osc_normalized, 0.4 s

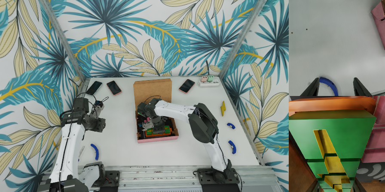R 255 -29 48, 1 -25 -97, 100 3 0, 46. L 233 310 171, 40 -12 -91, -26 -96 1, 52. Camera -128 65 859, 62 0 -78, -2 -100 -2

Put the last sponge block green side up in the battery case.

[-0.028, 0.041, 0.002, 0.007, 0.006, 0.042, 0.18, 0.000, 0.000, 0.000, 0.000, 0.000, 0.000, -0.11]
